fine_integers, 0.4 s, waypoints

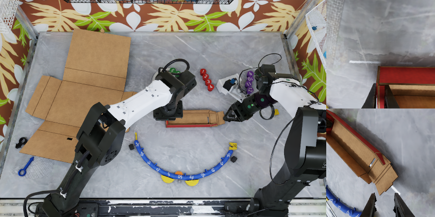R 327 -248 50, -3 50 -86, 56 -70 -43, 28. L 331 -21 21, 0 3 -100, 1 -100 -3, 8. Camera -4 -2 854, 41 -1 -91, -1 -100 0
32654,-24773,4968,-25033,-7863,-1697,2850,33119,-2087,2061,-31121,-162,58,807

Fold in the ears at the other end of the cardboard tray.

33179,-23677,6264,-24029,-13262,-2983,5338,33202,-2000,1865,-30993,-149,97,0
